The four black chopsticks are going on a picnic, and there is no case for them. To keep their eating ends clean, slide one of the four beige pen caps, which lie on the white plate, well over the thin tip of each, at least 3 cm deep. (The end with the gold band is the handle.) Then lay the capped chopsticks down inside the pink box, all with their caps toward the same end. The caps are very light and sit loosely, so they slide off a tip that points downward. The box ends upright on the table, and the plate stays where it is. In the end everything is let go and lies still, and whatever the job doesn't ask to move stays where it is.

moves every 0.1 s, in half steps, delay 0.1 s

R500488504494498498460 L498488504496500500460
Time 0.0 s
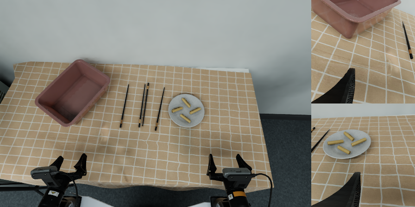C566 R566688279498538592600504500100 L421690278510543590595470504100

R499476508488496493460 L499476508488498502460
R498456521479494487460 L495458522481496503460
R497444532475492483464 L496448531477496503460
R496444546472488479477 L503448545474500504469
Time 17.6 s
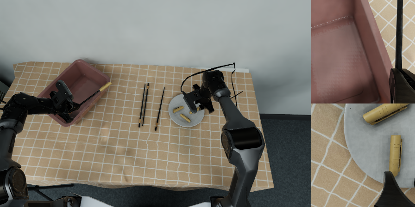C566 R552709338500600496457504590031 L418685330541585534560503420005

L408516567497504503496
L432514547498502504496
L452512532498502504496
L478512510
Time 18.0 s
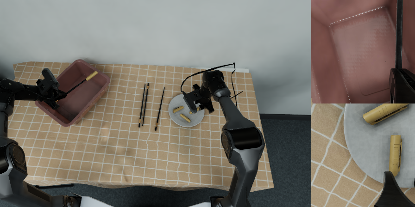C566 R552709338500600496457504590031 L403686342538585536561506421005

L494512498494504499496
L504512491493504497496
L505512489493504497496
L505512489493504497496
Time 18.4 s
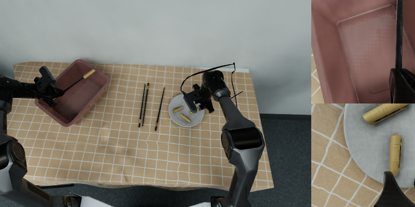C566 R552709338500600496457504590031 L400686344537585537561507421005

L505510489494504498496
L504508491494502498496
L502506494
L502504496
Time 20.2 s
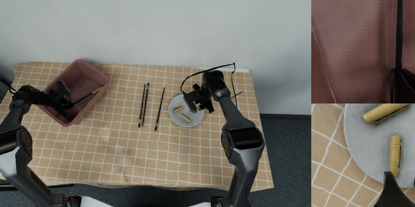C566 R552709338500600496457504590031 L400715342533592521558498419005

L505506504502502501514
L507502505502502501510
L507502503503502499506
L507502503
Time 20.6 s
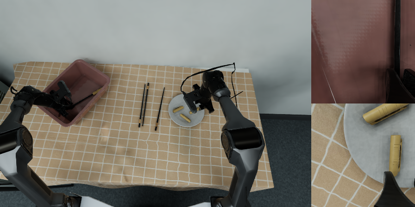C566 R552709338500600496457504590031 L399716342532592522558499419014

L506502502
L504502502
L504474502
L502444501
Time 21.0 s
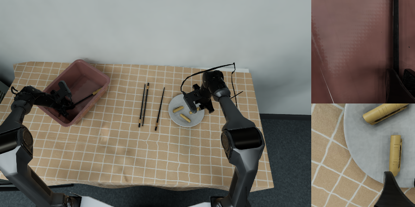C566 R552709338500600496457504590031 L400716342533592522557499418014

L502396501
L498358499
L529358493501492503508
L559376484501486503508
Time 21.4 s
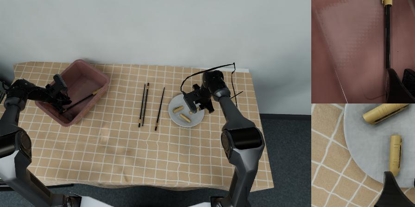C566 R552709338500600496457504590031 L401701343533591523558500418016

L601426478497478503500
L628468476495472502500
L639496474493468501500
L639504481497464503500
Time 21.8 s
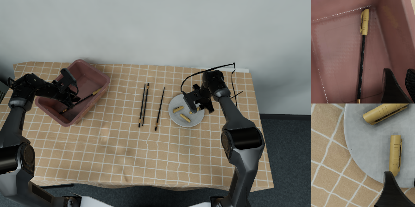C566 R552709338500600496457504590031 L419690340530592524565499424021

L636500482501462503500
L637498484501462503500
L636500486501462503500
L636502486501462503500
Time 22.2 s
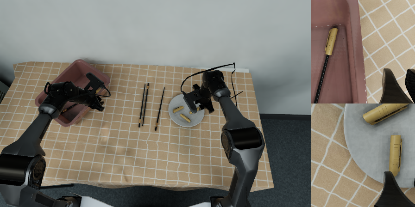C566 R552709338500600496457504590031 L444692336524593527578498437021

L634514485502464501500
L633526489502464501500
L631536493504464502500
L632542495504464502500
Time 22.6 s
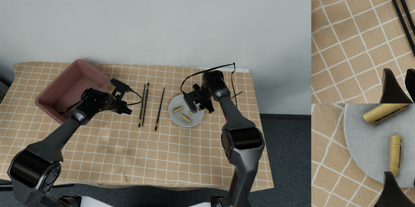C566 R552709338500600496457504590031 L468696332518594528588498452021

L632542497504466500500
L632542497504466500500
L619536496503470499500
L603532494502472501500
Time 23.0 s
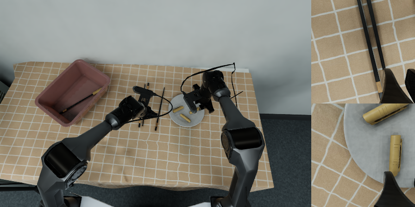C566 R552709338500600496457504590031 L491705329512594531595499468021

L571522497502478501500
L549512501502482501500
L521502507504488502500
L507494509504492502500
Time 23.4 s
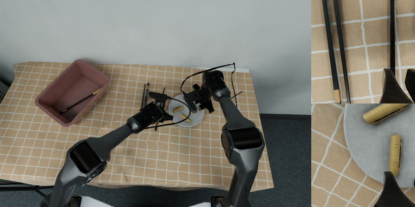C566 R552709338500600496457504590031 L504710327508595531598499478021

L498490510
L496490509
L496490509
L496490509
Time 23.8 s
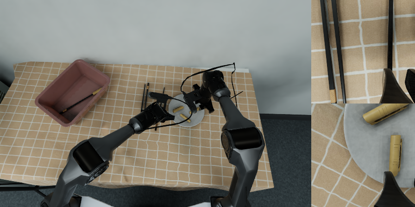C566 R552709338500600496457504590031 L505711327507595532598499480021

L497492507
L498494506
L498496504
hold
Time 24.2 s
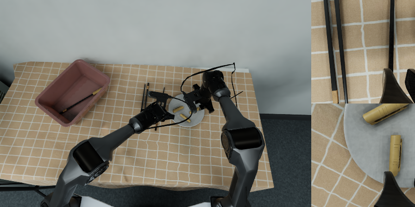C566 R552709338500600496457504590031 L505710328507594533598500480021

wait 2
R488516493498502499500 L500516504
R476530485494504499500 L501534507
R474540485492504499500 L502544510
R476546485494504499500 L504546510
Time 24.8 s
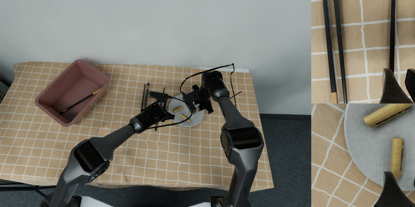C566 R551711337500600494458505591031 L505712329506594533598500480021

R484542491 L503542508
R491538496 L501536507
R494526499 L498524504
R496516500 L498516504
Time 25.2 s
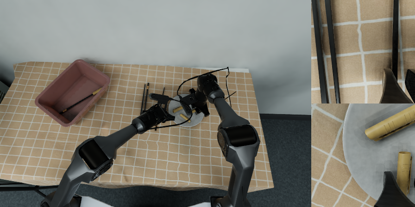C566 R549716335501600492459508591031 L506717329506594533598500480021

R494510498499500502490 L497510503500502500492
R494512498499500502490 L498508504500502500492
R496510498499502502495 L497508503
R497510497 L497508503
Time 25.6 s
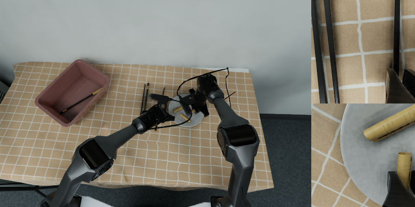C566 R549717335500600492459508591021 L506718330507594533598500480015

R497510497500502500487 L497508501500500500486
R497510497500500500487 L498508499500500500486
R499508493497500501492 L496506498
R499508491497500501493 L496506498
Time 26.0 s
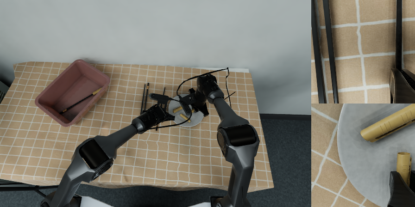C566 R549717336500600493459506591016 L506718330508594534598499480005

R499508491496500500493 L496506498
R501490494 L495474496
R501474494 L493442495
R491448485501498503490 L480432465499512502496
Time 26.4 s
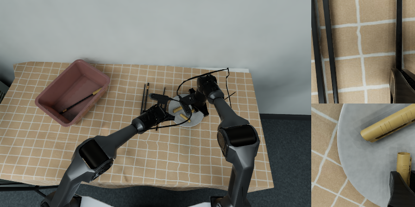C566 R549717336500600494459506591016 L506718330508594534598499480005

R483422480505496504490 L472424438501524498496
R462424466513490510490 L470440413502536494496
R448434454516488513490 L470462402503542493496
R435452444520484515490 L468474386506548492496
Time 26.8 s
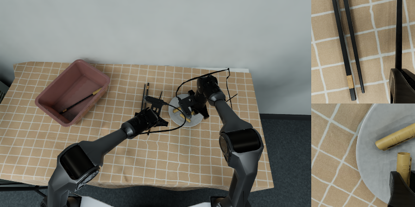C566 R546711329498600491457507590016 L497710320508595531595503468005

R427462447524482519490 L466478377506552492496
R426464449528480521490 L463476367507556490496
R425462451527480523490 L459476361505558489496
R430466459524484519490 L462476371505556489496
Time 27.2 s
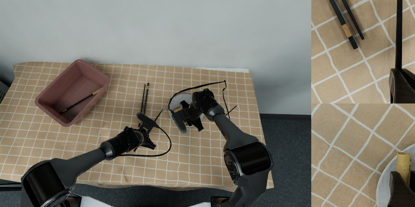C566 R535709316490599497449497586016 L487710299517595527582502442005

R435470468522488516490 L466478381505552489496
R444478478519492512490 L480478413504538491496
R450482485516496509490 L490480437504528491496
R458482495513498505490 L503482467504516491496
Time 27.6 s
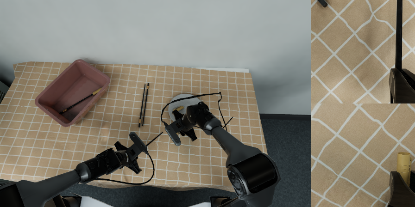C566 R526709308484599502444489582016 L479708280525594522563501423005

R467480501511500505490 L511482485503508493496
R478476510511502505490 L517482496503504493496
R487474514511500505490 L518482499501502492496
R490472518511500505490 L516484498501502492496
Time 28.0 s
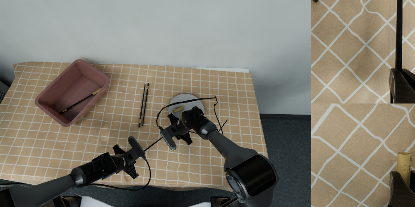C566 R522711305483599502444488582016 L478708277527594521560501420005

R492472518511500505490 L516484498503500493496
R492472518511500505490 L514486502502500494496
R492472518509500504490 L510490502
R494476515507500503490 L506492502
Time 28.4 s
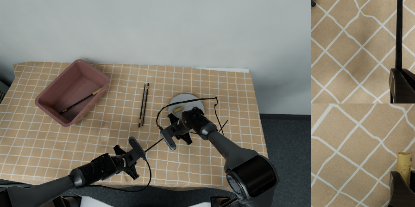C566 R522710305482598504444487582016 L480707277529593521559500419005

R495482513506500502490 L504494502
R496488509
R498494504
hold
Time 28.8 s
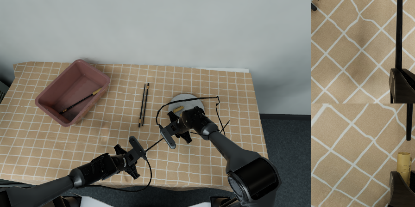C566 R521708307481598507445484582016 L480706277530593522559500419005

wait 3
R496500498
R493500497
R491498496
R491498496
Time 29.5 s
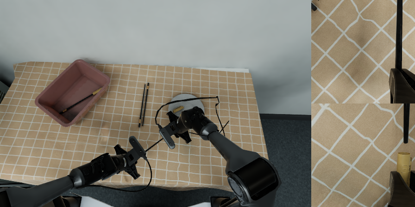C566 R520707307481598507445483582016 L480706277530593522559500420005

R494500498
hold
hold
hold
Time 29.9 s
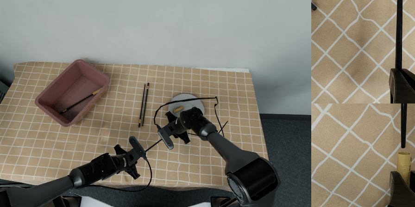C566 R519707307481598507445483582016 L480706277530593522559500420005

hold
hold
hold
hold
R503502499
hold
R502502496
R502504496
R502504496
R503504497
R503504497
R502502496
R502502496
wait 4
R493500495500498500490
R488500493500494500490
R483500488500492500490
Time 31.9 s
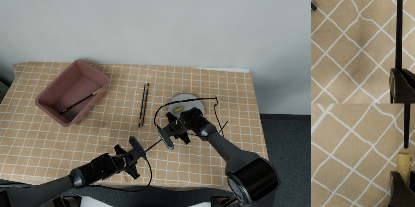C566 R519707306481598507444484581016 L480706277530593522559500420005

R483500488500492500490
R488500493
R493500495
hold
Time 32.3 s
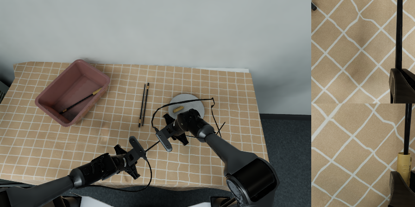C566 R517707305481598506442484580016 L480706277530593522559500420005

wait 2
R483500488
R469502480
R460502472
R458502471
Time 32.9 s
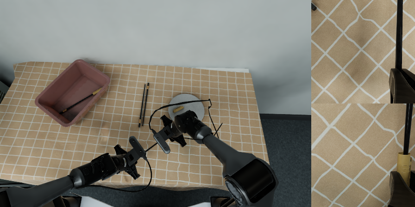C566 R513707302481598505440484579016 L480706277530593522559500419005

R461504475499502502490
R464502478
R477502488
R489502495
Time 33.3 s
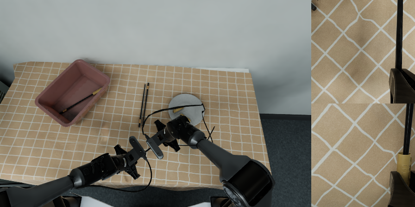C566 R508708298480598505440484578016 L480706277530593522559500419005

R496502500499502502521
R496502500499502502521
R496502500499502502514
R496502500
